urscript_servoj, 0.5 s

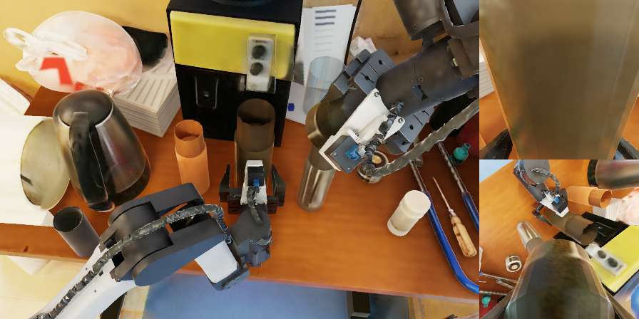R joints 25 86 116 -90 -9 -115, 263 -158 354, 37 35 -86, 51 70 50, 75. L joints -59 144 65 83 -60 4, 379 -41 61, 100 1 3, 2 -100 -2, 92. Camera -84 -3 735, 59 -2 -81, -1 -100 1
servoj([0.4441, 1.5070, 2.0225, -1.5764, -0.1537, -2.0012]) # right
rq_move(50) # right
servoj([-1.0333, 2.5183, 1.1324, 1.4507, -1.0460, 0.0714]) # left
rq_move(3) # left

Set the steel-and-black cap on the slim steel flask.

servoj([0.4441, 1.5070, 2.0225, -1.5735, -0.1537, -2.0012]) # right
rq_move(163) # right
servoj([-1.0282, 2.5182, 1.1550, 1.4461, -1.0276, 0.0781]) # left
rq_move(26) # left
